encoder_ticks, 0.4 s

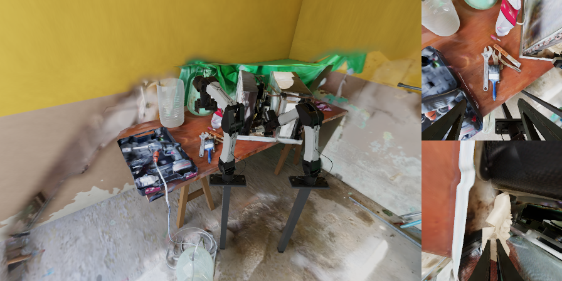R joints 26 109 63 1 12 -81, 450 -46 71, 70 12 -70, 68 17 71, 10. L joints 34 85 102 -84 16 29, 279 365 308, 47 -1 -88, 3 -100 2, 85. Camera -818 308 874, 82 2 -58, 3 -100 1
2346,3292,2761,2058,2179,1122,10,2438,3014,3213,1092,2227,2379,85

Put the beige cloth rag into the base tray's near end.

2342,3311,2775,2051,2156,1128,35,2411,2988,3057,1151,2169,2373,77
